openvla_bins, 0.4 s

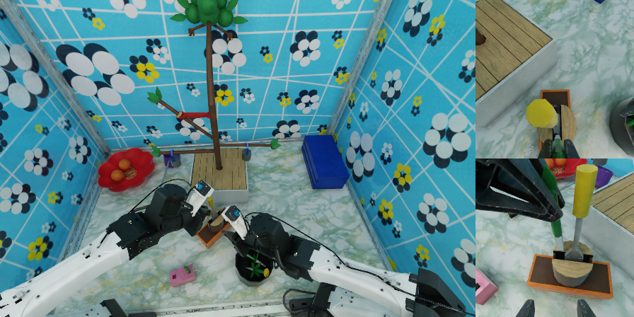R -29 217 684, -73 -7 68, 57 -62 55, 33. L -99 164 689, 53 2 85, 72 52 -46, 8. Camera 839, -1 -65 -76

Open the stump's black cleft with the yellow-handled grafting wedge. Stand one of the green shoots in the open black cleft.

128 128 128 127 129 128 94 128 128 127 127 127 128 0
